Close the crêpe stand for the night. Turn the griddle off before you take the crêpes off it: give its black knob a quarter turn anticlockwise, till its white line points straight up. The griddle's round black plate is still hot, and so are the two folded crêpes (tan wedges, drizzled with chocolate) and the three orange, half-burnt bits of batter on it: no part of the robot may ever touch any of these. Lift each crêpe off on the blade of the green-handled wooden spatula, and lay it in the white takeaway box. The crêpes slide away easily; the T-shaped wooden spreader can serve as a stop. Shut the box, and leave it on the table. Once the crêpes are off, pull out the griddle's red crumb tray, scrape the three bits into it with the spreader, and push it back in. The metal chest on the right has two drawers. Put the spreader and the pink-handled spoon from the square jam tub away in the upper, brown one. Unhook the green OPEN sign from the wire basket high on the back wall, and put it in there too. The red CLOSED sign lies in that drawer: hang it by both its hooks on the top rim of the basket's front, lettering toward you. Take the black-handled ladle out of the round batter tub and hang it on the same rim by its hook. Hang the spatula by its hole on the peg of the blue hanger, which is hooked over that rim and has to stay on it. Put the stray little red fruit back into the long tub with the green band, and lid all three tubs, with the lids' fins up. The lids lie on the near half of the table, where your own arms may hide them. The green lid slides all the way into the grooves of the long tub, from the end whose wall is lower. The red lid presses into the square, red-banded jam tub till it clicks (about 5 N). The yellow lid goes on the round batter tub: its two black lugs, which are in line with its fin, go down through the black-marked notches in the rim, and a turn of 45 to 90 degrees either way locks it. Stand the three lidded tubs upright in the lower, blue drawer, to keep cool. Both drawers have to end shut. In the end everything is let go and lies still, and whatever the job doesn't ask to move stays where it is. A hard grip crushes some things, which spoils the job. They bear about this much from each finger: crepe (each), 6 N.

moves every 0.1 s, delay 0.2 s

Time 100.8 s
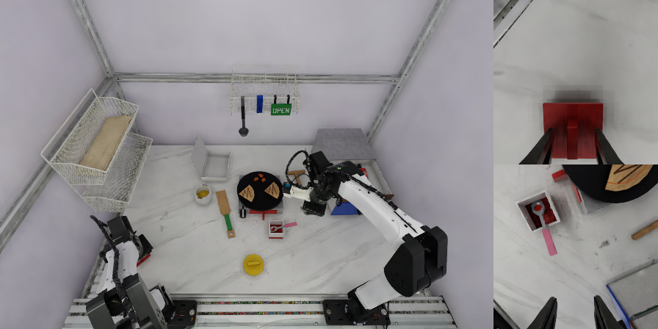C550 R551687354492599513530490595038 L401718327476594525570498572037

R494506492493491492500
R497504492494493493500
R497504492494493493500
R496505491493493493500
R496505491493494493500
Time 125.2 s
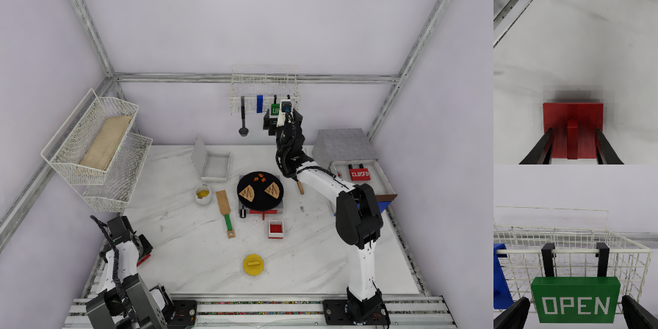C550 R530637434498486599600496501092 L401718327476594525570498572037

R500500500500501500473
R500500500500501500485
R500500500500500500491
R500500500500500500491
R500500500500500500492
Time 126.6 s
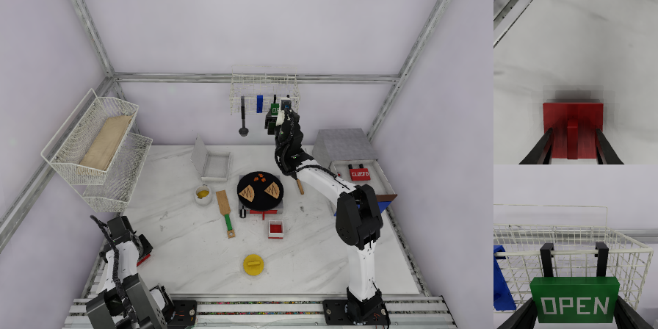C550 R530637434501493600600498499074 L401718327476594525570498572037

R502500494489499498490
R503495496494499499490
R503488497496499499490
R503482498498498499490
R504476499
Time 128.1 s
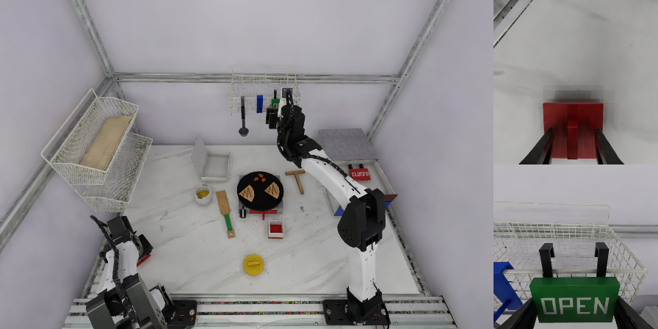C550 R530631432499508600600497501074 L401718327476594525570498572037

R501495499
R501495499
R501496499
R501489492 L500500500500500500469
R501482485 L500500500500500500469
R501482470 L500500500500500500485
R501481456
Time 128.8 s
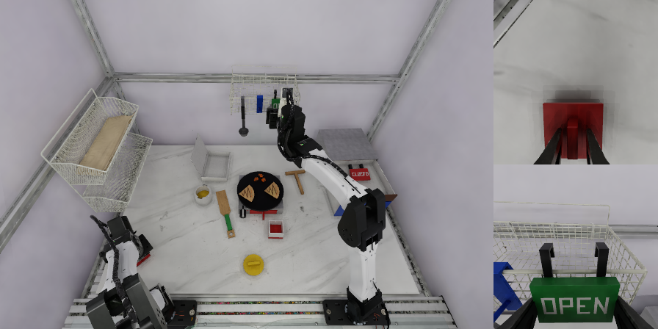C550 R530631432499508600600497501074 L401718327476594525570498572009

R503482446500501500490
R501480444
R513491453498501501490
R525504463493502501490
R534516473488502500490 L501488500
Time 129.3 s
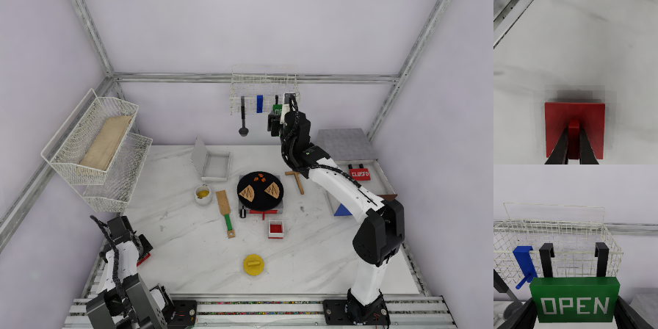C550 R530627416497509600600496504074 L401718327476594525570498572009

R540526480484501500490 L502477500
R541533482482500499490 L515471501501503500500
R538536482480499500490 L526470504501506501500
R535537480480498500490 L539477501500508500500
R533537479480497500490 L542482498498508499500
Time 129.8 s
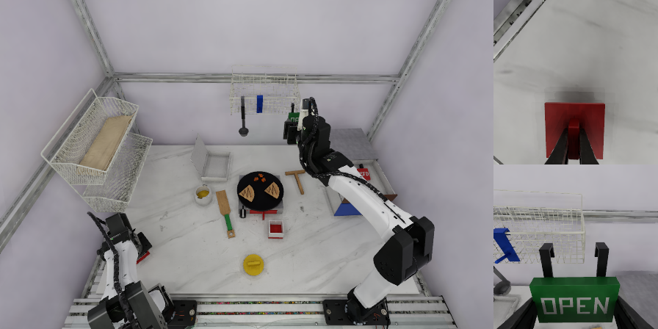C550 R548632409500524597600496501074 L406711328477593528574498567009

R534537478479497500490 L540484497498506499500
R534537478479497500490 L538483498498505500500
R533537477479497500490 L537483499499504500500
R533537476479497500490 L537483499499503501500
R532538475479497500490 L536483500500502501500
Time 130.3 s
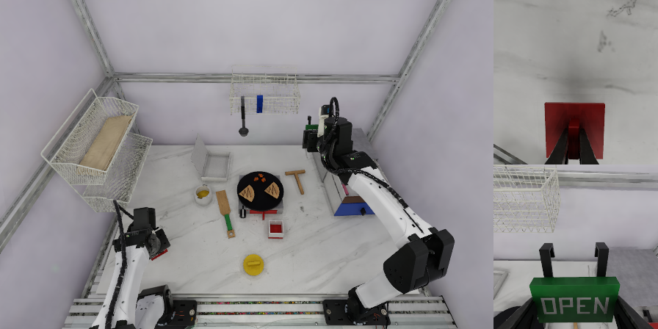C550 R562641404500542591600496502074 L423706329484594530584498554009

R532537475479496499490 L536483501500502501500
R532537475479496499490 L535485502500501501500
R531537474479495499490 L535486503500501502500
R530535474479495499490 L535488503500501502500
R529534475479495500490 L536487504501501502500
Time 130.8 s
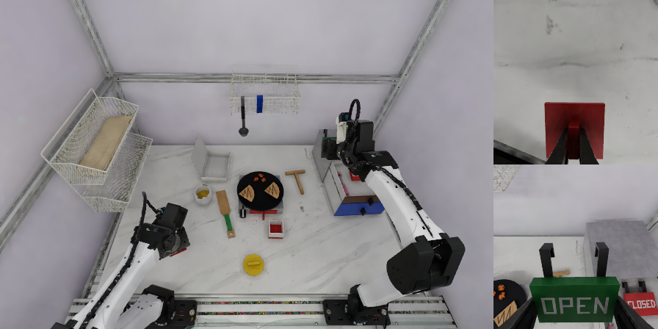C550 R578651399500560580600497502074 L441700329489594532591497542009

R529533476479495500490 L536488505501502502500
R529532478479495500490 L537487506502502501500
R529536480478494500490 L537488507502502501500
R528539479477494500490 L537489507502503501500
R528540477477494501490 L538490508502503502500
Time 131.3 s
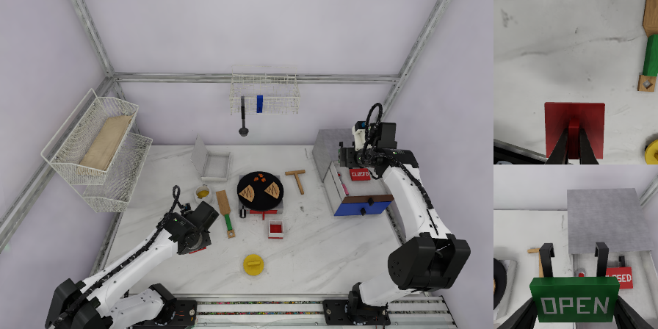C550 R596660392500576565600497504074 L461697331492595532595498531009

R527539476477495501490 L538491508502504502500
R527537476477495502490 L539492509502504502500
R527536476477495502490 L539492509502505502500
R527536475477494502490 L540493510502505501500
R527537474476494503490 L541494510502505501500
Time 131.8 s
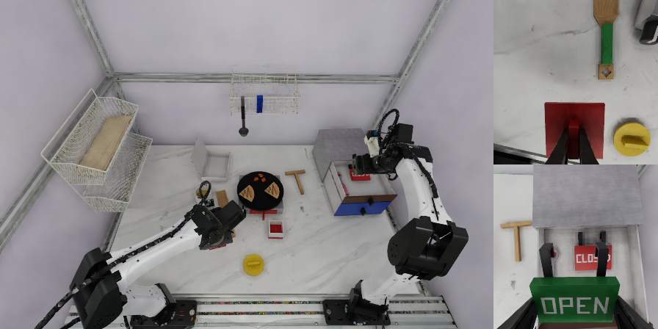C550 R610669388501587550600496505074 L476695333494595532597498523009

R523535474477495503490 L541495511502505501500
R520534474478495504490 L542496512502505501500
R508527476482495504490 L542497512502505501500
R499519480486496504490 L542499513503505501500
R492513483489497503490 L542500513502506501500
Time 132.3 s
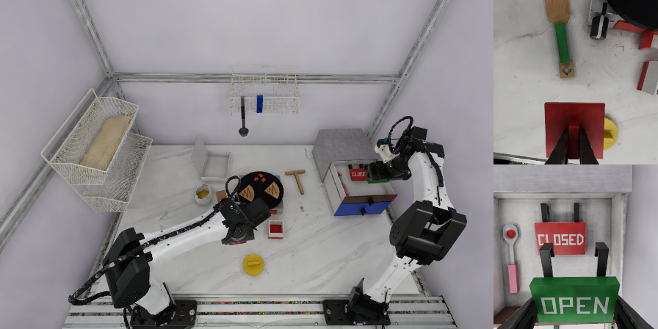C550 R623678384500594534600497508074 L494694337497595532599498514009

R491510485491498503490 L542501513502506501500
R492511486491498503490 L542502514502506501500
R492511486491498503490 L541503513502506502500
R493510488492499503490 L528503509502505502500
R495508491493499502490 L524504507501505503500
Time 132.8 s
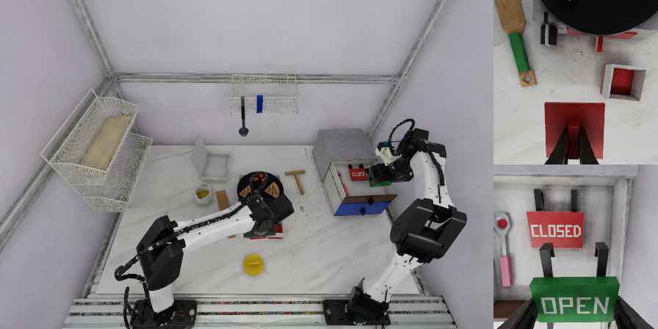C550 R623679382499595530600498510074 L512695342501594533600497507009

R497505494496500502490 L519503506501504503500
R498502497 L522503508501504503500
L517504505501504503500
L512504503501503503500
L510503502501503503500
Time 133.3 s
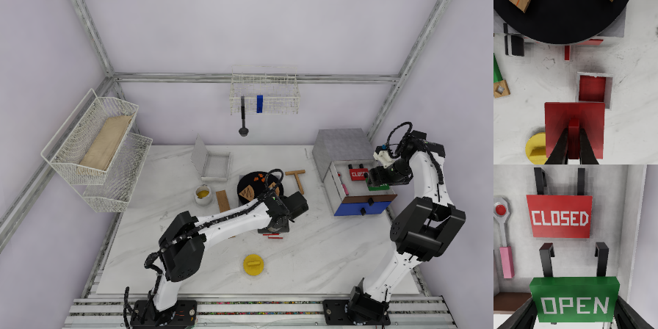C550 R622681379497597525599501510074 L522697345503594534600496503009

L510503503501503503500
L509503503501503503500
L508504502500503504500
L507503501500502504500
L508503501500502503500
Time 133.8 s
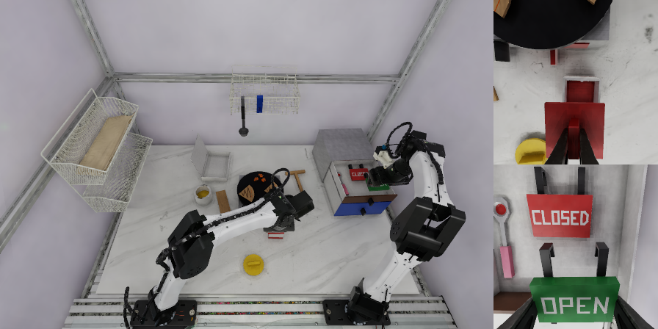C550 R622681379497597525599501510074 L526697347503594534600496501009

L505503500500502503500
L502503499500502503500
L500503498500502503500
L500502498500502503500
L500502498500502503500
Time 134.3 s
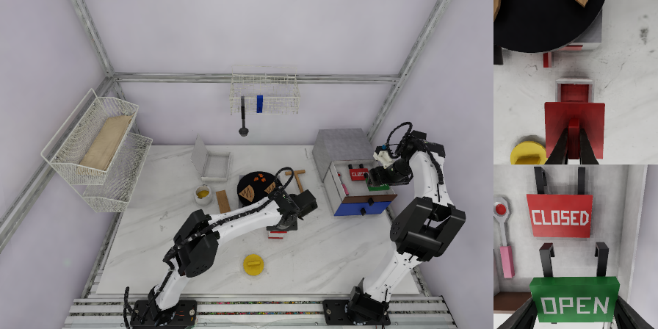C550 R622681379497597525599501510074 L528698348503594534600496501009

L500502498500502503500
L500502499
hold
hold
hold
